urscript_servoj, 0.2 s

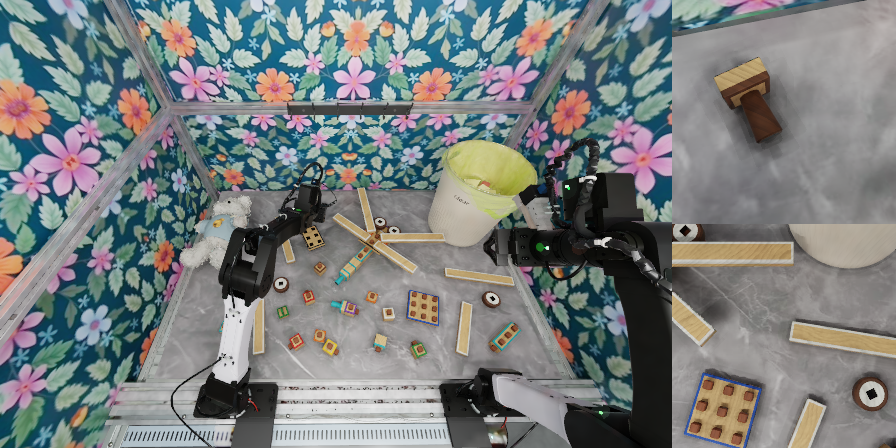R joints -2 69 102 -89 -3 -2, 241 -306 355, 54 1 -84, 1 -100 -1, 91. L joints -17 133 100 -6 -6 -2, 601 138 80, 76 -12 -64, -20 -98 -6, 57. Camera -46 62 799, 62 0 -78, 0 -100 0
servoj([-0.0398, 1.2041, 1.7814, -1.5507, -0.0462, -0.0294]) # right
rq_move(0) # right
servoj([-0.3054, 2.3254, 1.7481, -0.1112, -0.1101, -0.0323]) # left
rq_move(94) # left

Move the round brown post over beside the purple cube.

servoj([-0.3185, 2.4822, 1.9055, -0.0404, -0.2513, -0.1831]) # left
rq_move(92) # left
